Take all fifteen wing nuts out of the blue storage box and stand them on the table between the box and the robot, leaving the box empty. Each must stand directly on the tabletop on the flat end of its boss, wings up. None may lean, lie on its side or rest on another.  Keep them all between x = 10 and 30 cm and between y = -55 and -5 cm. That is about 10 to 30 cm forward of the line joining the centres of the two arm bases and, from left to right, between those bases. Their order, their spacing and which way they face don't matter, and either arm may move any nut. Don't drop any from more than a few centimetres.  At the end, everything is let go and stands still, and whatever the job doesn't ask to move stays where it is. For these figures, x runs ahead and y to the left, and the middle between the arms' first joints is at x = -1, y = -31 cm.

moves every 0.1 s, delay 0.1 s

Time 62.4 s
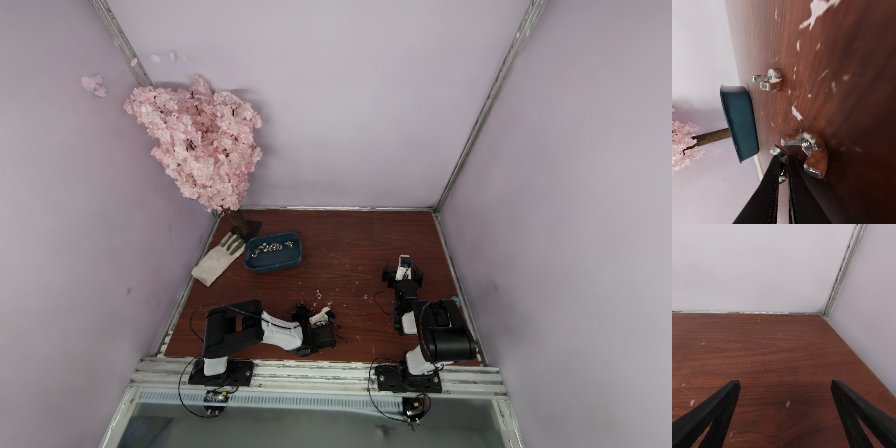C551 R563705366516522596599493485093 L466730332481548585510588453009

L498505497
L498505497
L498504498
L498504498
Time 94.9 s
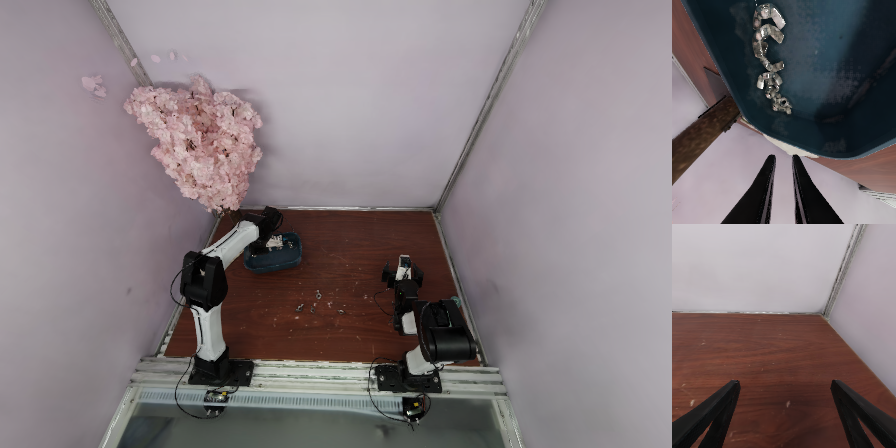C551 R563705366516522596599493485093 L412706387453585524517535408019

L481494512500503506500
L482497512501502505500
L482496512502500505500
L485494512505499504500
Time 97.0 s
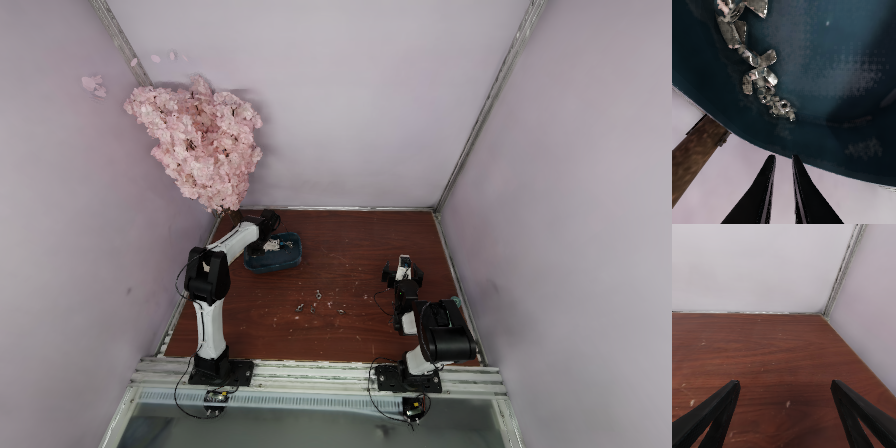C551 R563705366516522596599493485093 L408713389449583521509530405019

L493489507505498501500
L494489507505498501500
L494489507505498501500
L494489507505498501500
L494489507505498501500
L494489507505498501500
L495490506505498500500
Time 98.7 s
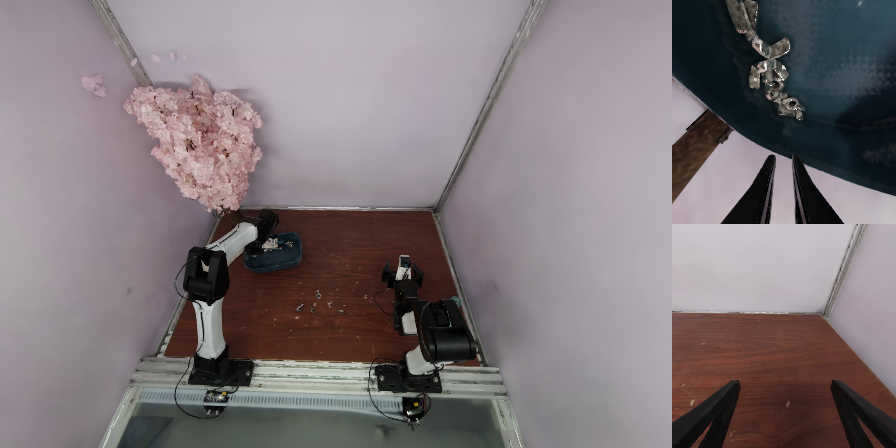C551 R563705366516522596599493485093 L406716390448582523511534406019

L498510503507499498500
L498510503507500498500
L498508504507500498500
L499505504507500499500
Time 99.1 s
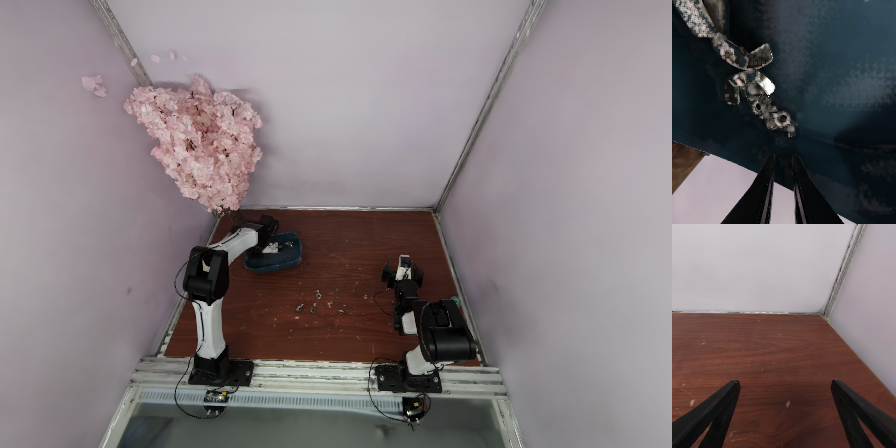C551 R563705366516522596599493485093 L405722389448582525512536407019

L500500505507500499500
L501499504505500499500
L501499503505500499500
L500499502504500499500
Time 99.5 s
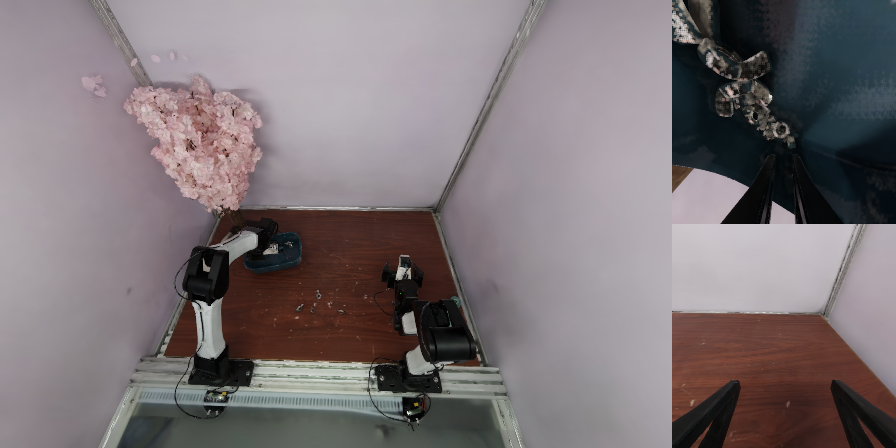C551 R563705366516522596599493485093 L405724391448581528512539409019

L500502500
L500503500
hold
hold
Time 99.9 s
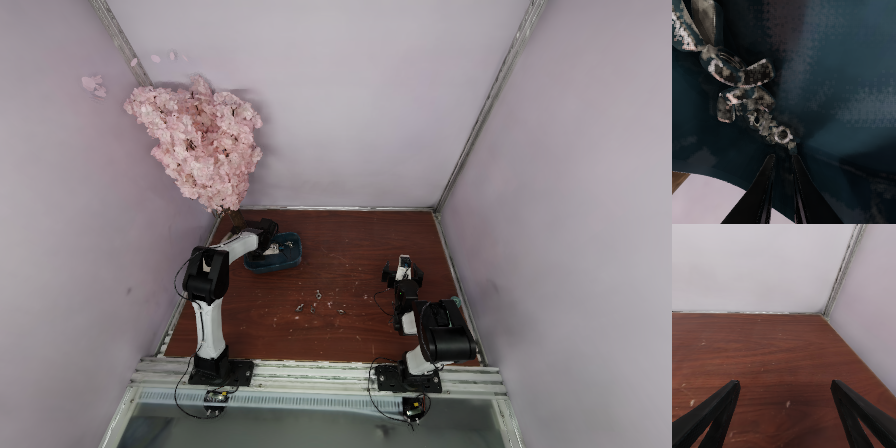C551 R563705366516522596599493485093 L405725391449581530512541409019

hold
L499500498
L499499498
L500497499
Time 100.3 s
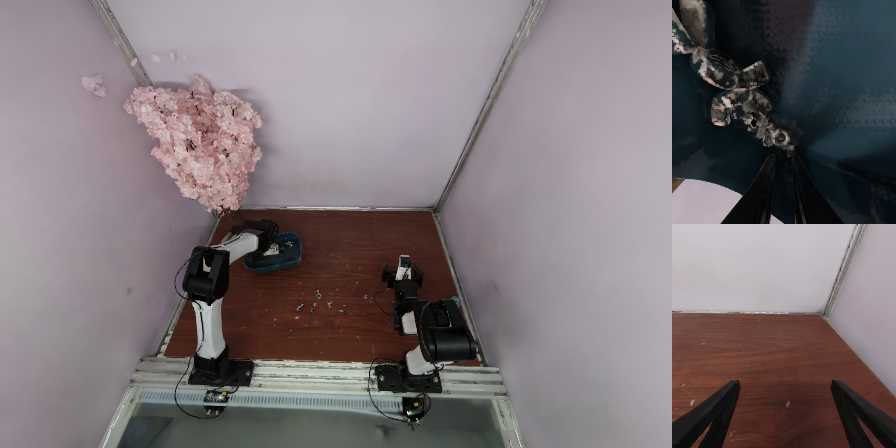C551 R563705366516522596599493485093 L405726391449581529512541409019

L500496500
L500496500
L501496500
L500496500
L500497499
L500496500
L500496500
L500496500
L500496500
L500496500
L501496500
L501496500
L501496500
L500496500
L501496500
L501496500
L500496500
L501496500
L501496500
L501498500
L501500501
L501502501
L502504501
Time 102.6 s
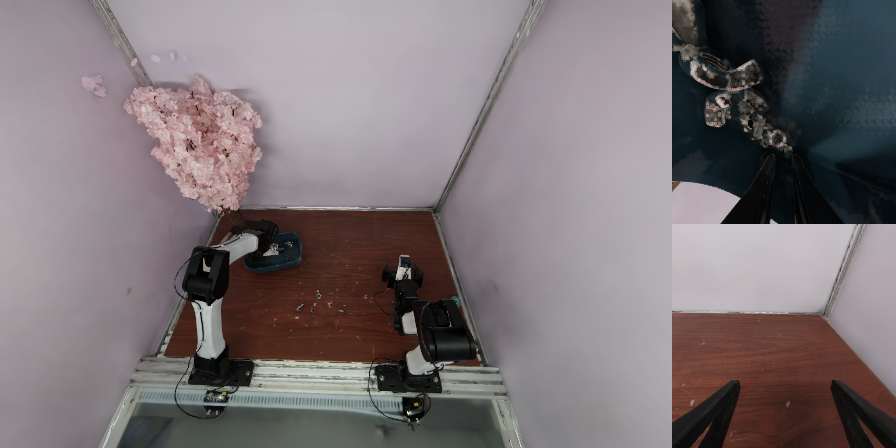C551 R563705366516522596599493485093 L405727391449581530512541409019

L502506501
L501507501
L501508501
L501509500
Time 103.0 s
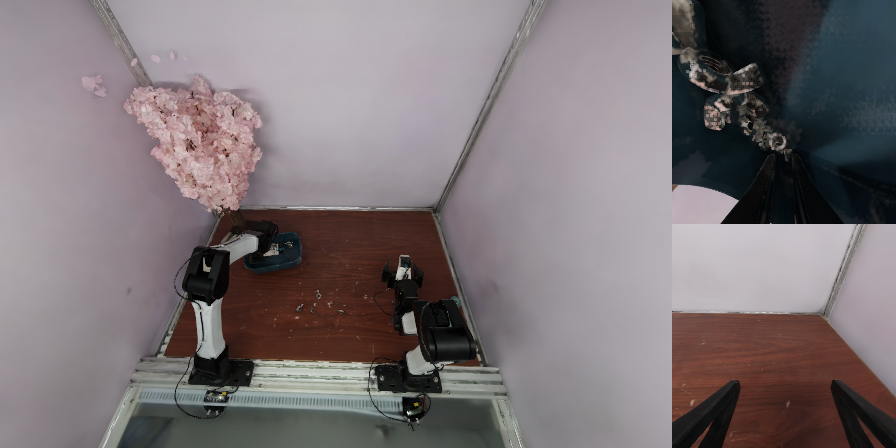C551 R563705366516522596599493485093 L405727391449580531512542410019

L501508500
L501507500
L501507500
L501507500
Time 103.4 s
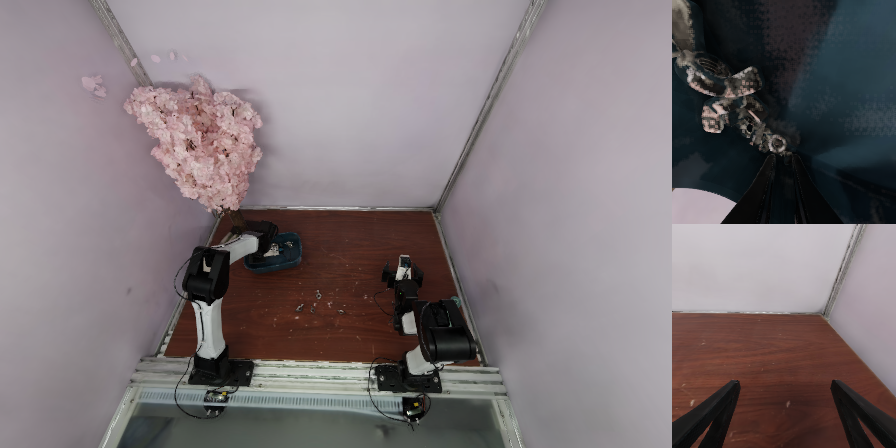C551 R563705366516522596599493485093 L405728391449580531512543410019

L501507500
L501507499
L501507499
L501507499
L501507499
L501507499
L501506499
L501506499
L501506499
L501506499
L501506499
L501505499
L501503500
hold
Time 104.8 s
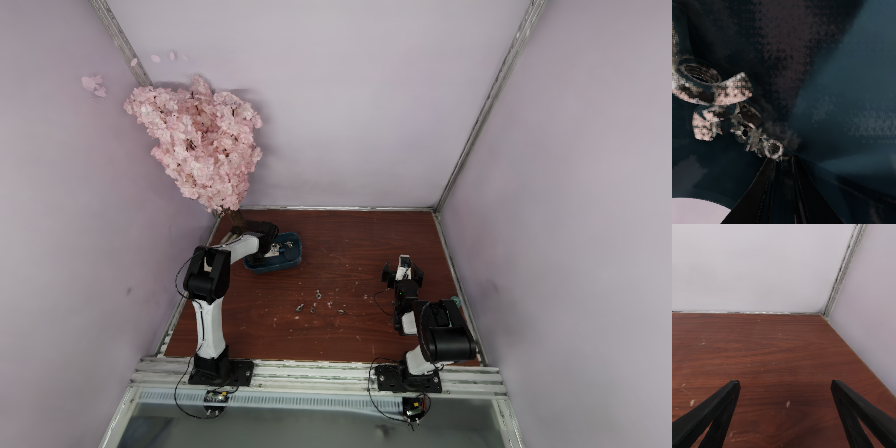C551 R563705366516522596599493485093 L405729391449580530512542410019

hold
hold
hold
L501500500500500500481
L501500500500500500481
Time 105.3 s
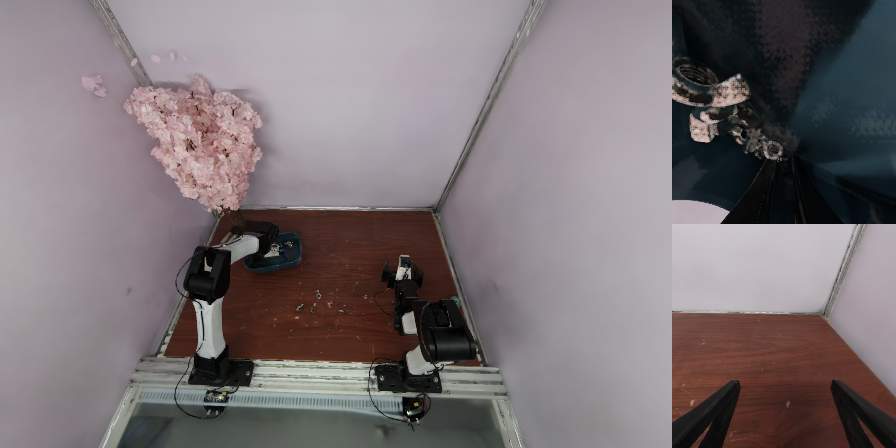C551 R563705366516522596599493485093 L405729391449580530512541410008

L500500500500500500493
L500500500500500500493
L500500500500500500493
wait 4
L500494500
L500489500
L500482500
L500475500
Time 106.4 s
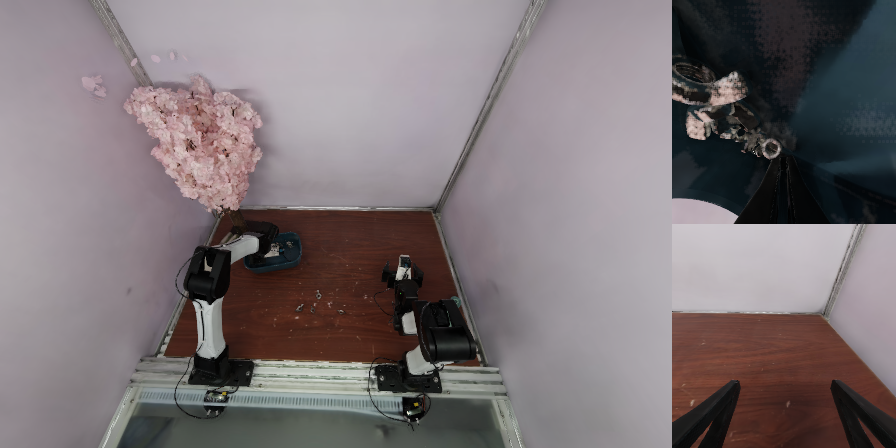C551 R563705366516522596599493485093 L405729390449581529512541409008

L500467502
L500461502
L500459502
L501457501503500499493
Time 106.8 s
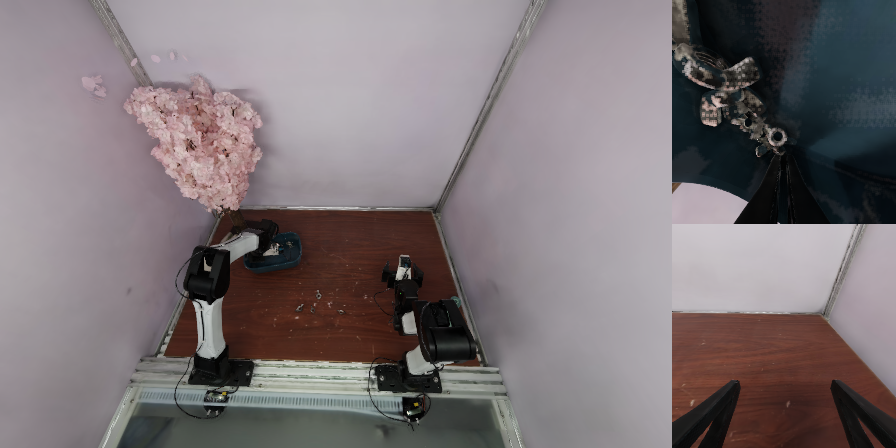C551 R563705366516522596599493485093 L405725390448581528512539408008

L501464501503500499493
L500471501503499499493
L500478500503499499493
L500480500503499499493
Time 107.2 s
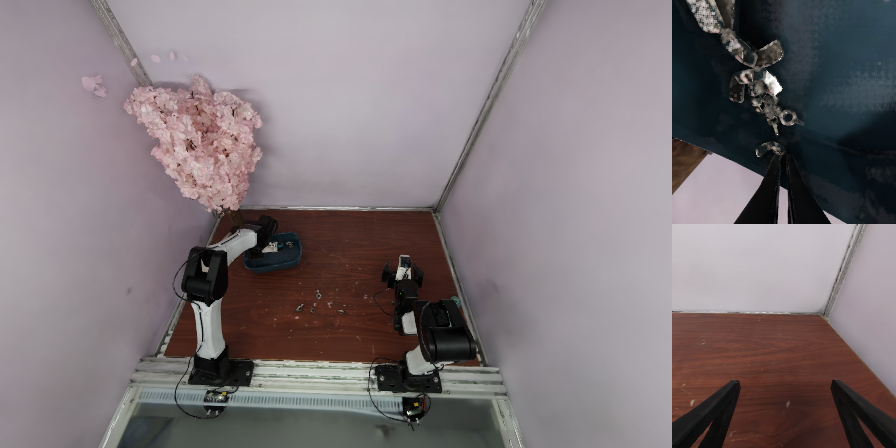C551 R563705366516522596599493485093 L405721391448581527512538408008

L501480501504500499493
L501480502504500499493
L501480503505500499493
L500480503505499499493
L500480503505499499493
L501480503505500499493
L501480503505500499493
L501480503505499499493
L500480503505499499493
L500480503505499499493
L500480503505499499493
L500480503504500499493
L500480503504500499493
L500481503504500499493
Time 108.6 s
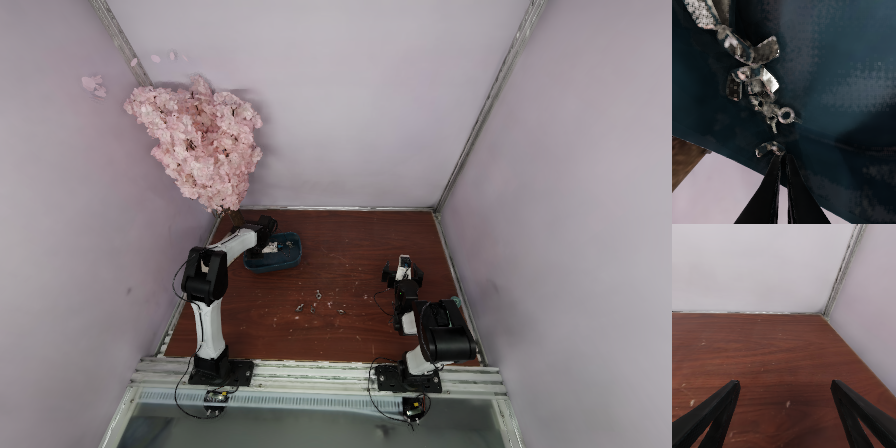C551 R563705366516522596599493485093 L405720390448581527512538408008

L501483503504500499493
L501484502504500499493
L501485502504500499493
L501485502503500499493
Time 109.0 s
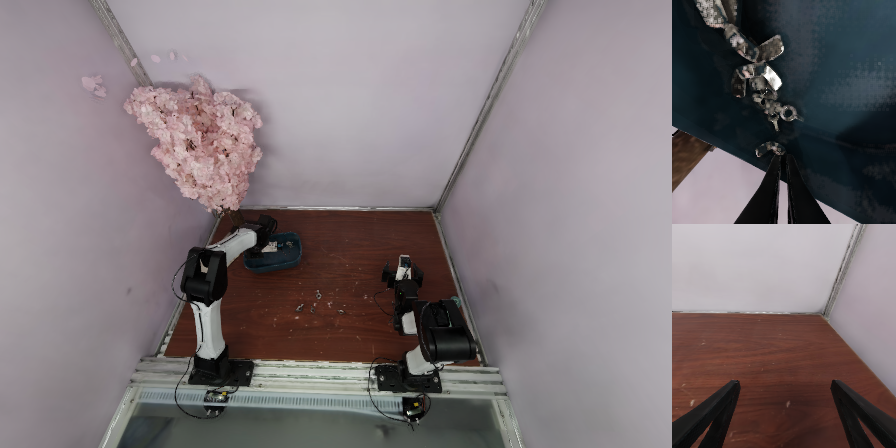C551 R563705366516522596599493485093 L405719390448581527512539409008

L501486502503500499493
L501486502503500499493
L501486502503500499493
L501480502503500499493
L501474502503500499493
L502468502503500499493
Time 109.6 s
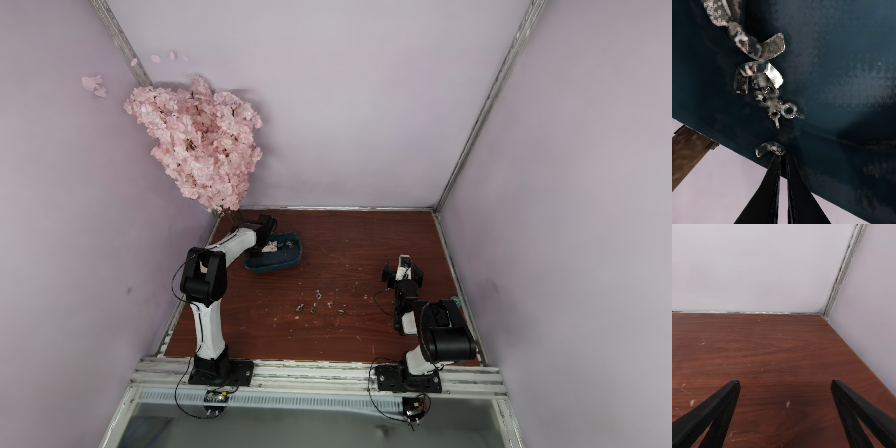C551 R563705366516522596599493485093 L405717391448581528512539409008

L502465501
L508467496501503499493
L512469491500505499493
L522474485499509499493
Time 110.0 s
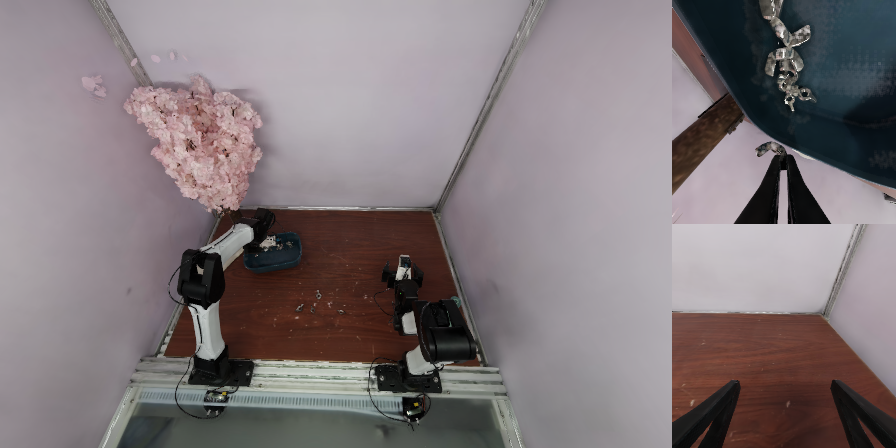C551 R563705366516522596599493485093 L405709391449580530512541410008

L531478484499513498493
L535483482498515498493
L535489479496516498493
L533492479496516499493
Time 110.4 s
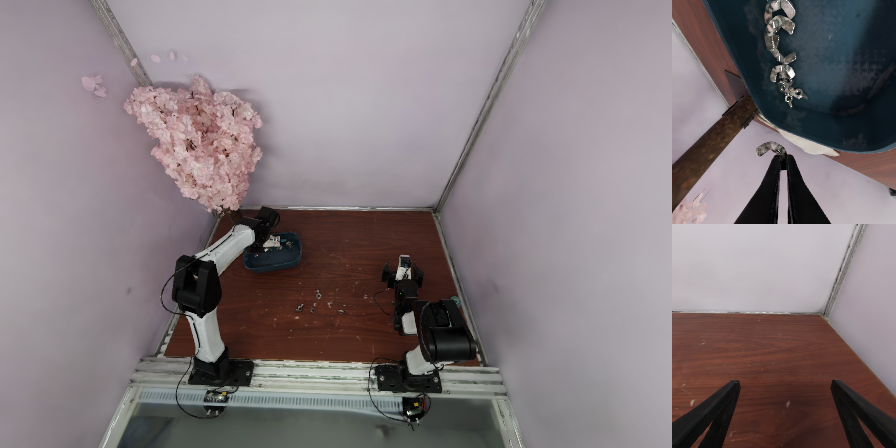C551 R563705366516522596599493485093 L415701387454581537501542409008

L533494479496516499493
L534494479496516499493
L534494480497516499493
L534495479497516499493
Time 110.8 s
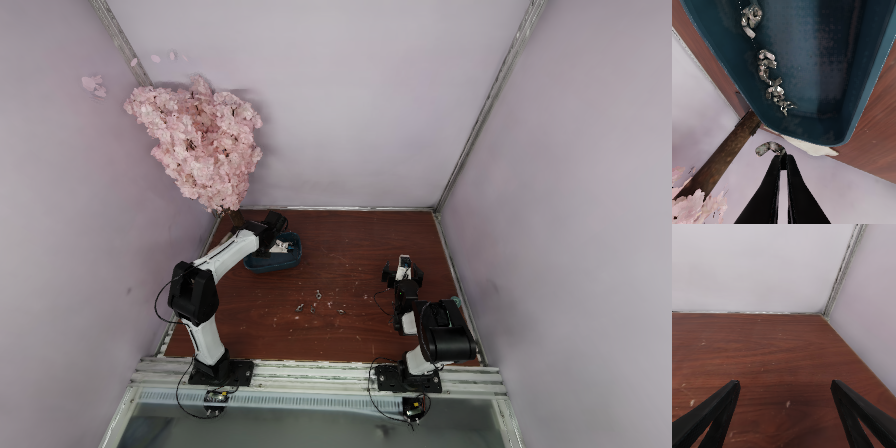C551 R563705366516522596599493485093 L426699381461582542487541409008

L534496479497516499493
L534498479497517499493
L534499479497517499493
L534502480497517499493
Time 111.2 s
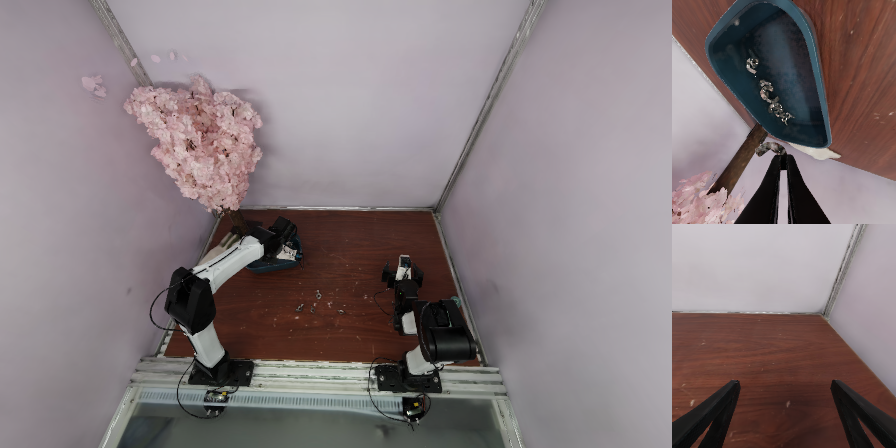C551 R563705366516522596599493485093 L436698374468583546473539412008

L535502482498517499493
L536503482498517499493
L536503482499517498493
L536505483499516498493
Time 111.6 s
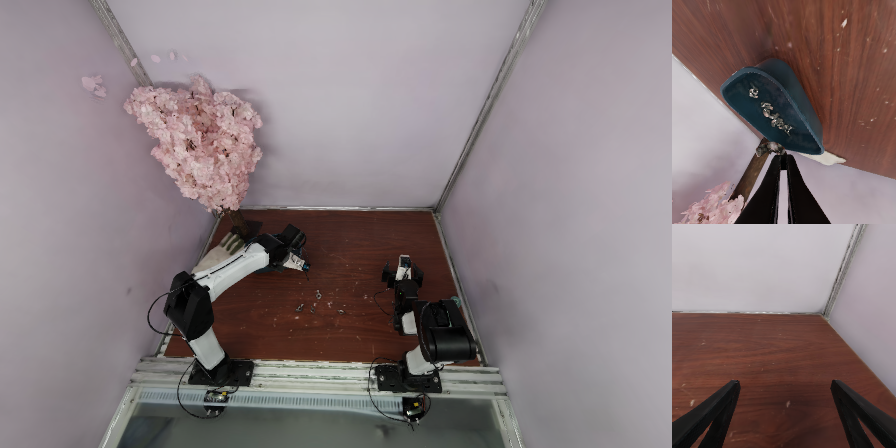C551 R563705366516522596599493485093 L447699368475584549459536416008

L536506483499516498493
L536508484500516498493
L535511483500516498493
L535512483500516498493
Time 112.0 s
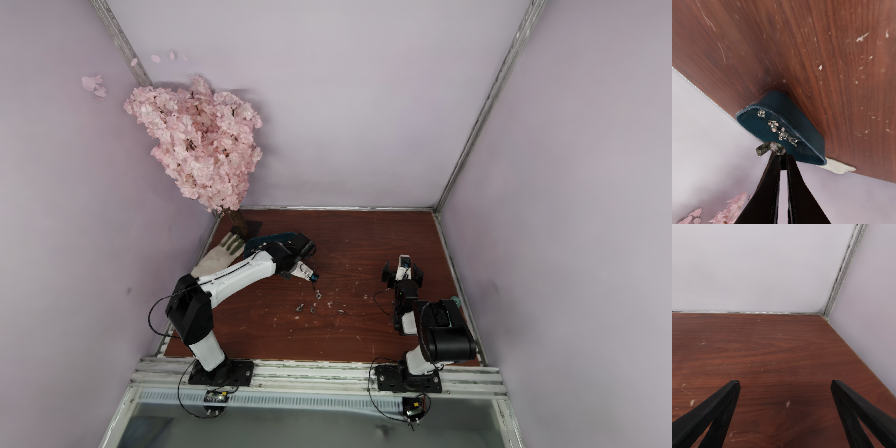C551 R563705366516522596599493485093 L457701362483585551447536423008

L535511484500516497493
L536511485500516497493
L536513485500516497493
L535516485500516498493
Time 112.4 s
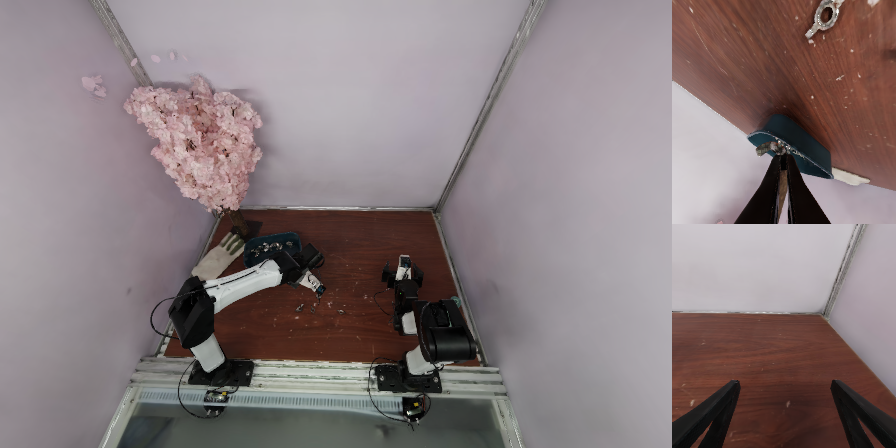C551 R563705366516522596599493485093 L467705357492585552437536432008

L535520485499516498493
L535523485499516499493
L535526485499516499493
L535529485498516500493
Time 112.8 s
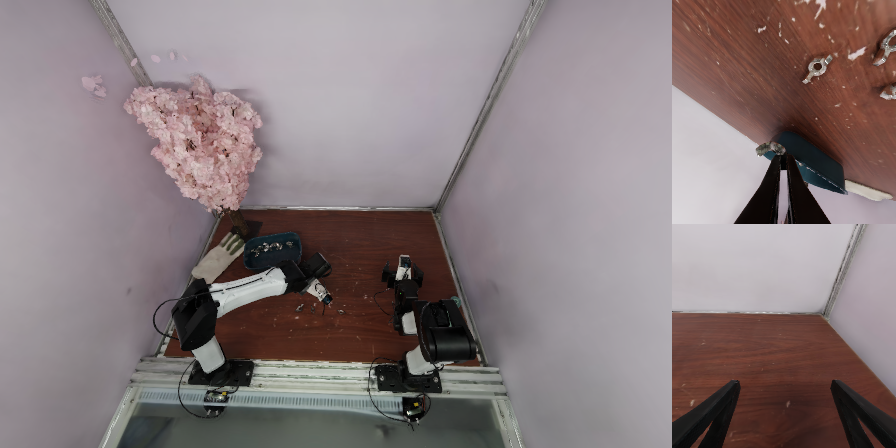C551 R563705366516522596599493485093 L476708352501584554428538442008

L534530484498516500493
L534529485499515500493
L533530484499515500493
L533530484499515499493
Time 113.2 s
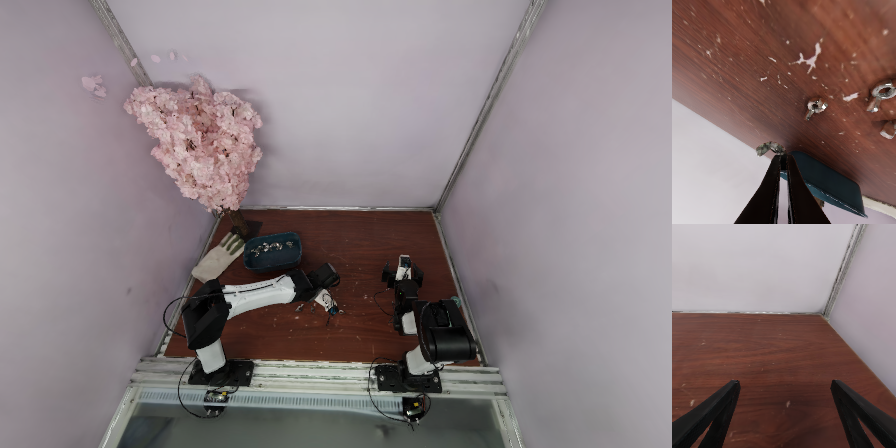C551 R563705366516522596599493485093 L485715347508585552421537452008

L532530485499515499493
L530529486499514499493
L527527487499513499493
L520522490499510500493
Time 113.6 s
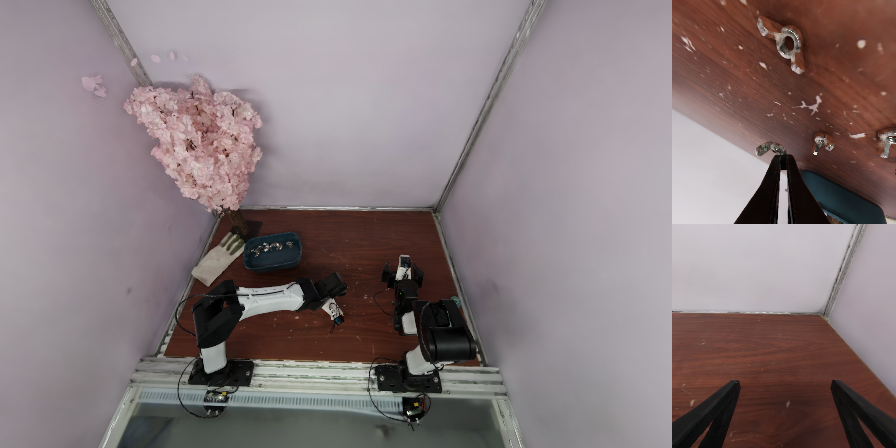C551 R563705366516522596599493485093 L493721342515585551416538462008

L515521492499508500493
L513520493499507500493
L512521493499506500493
L509522492499506501493
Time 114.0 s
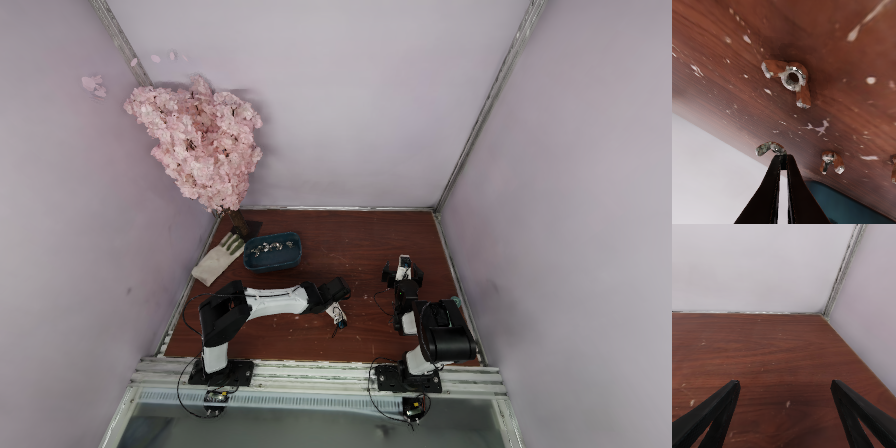C551 R563705366516522596599493485093 L497724342518584551414539466008

L507521493498505501493
L505521493498505501493
L504518494498504501493
L504519494499504501493
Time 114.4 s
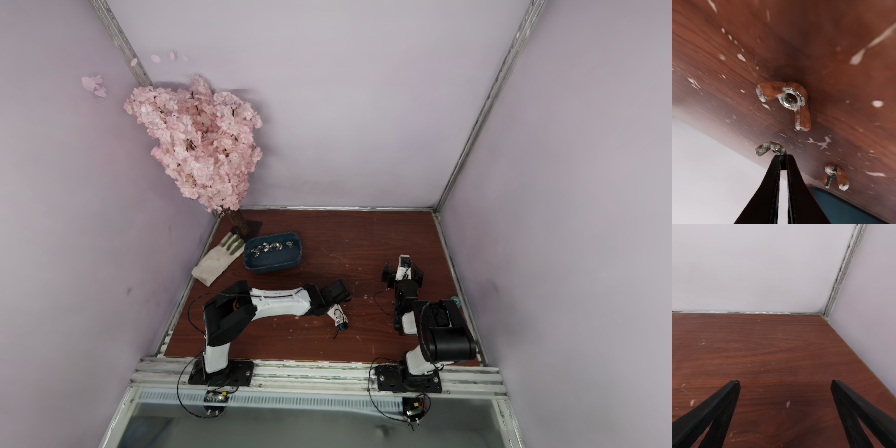C551 R563705366516522596599493485093 L498727341518584550414538467008

L504520494499504501493
L503518494498503501493
L502516494498503501493
L502513494498503501493
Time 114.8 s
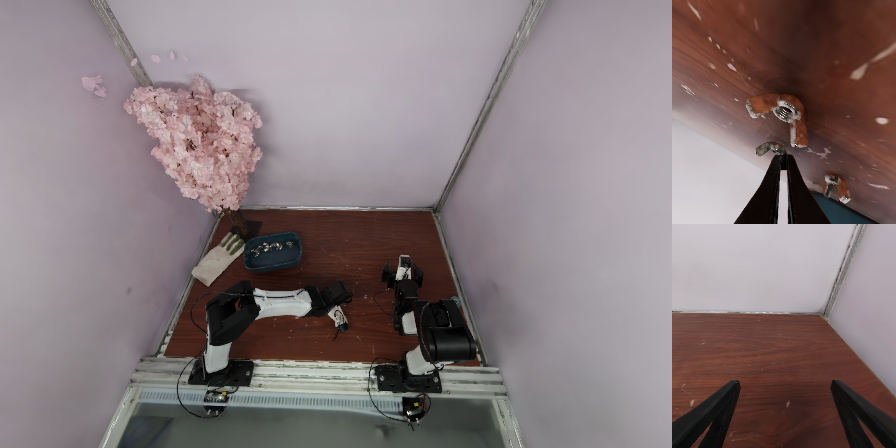C551 R563705366516522596599493485093 L498729341518584550413538468008

L502512495499503500493
L502512494498503501493
L502512494498503501493
L502511494498503501493
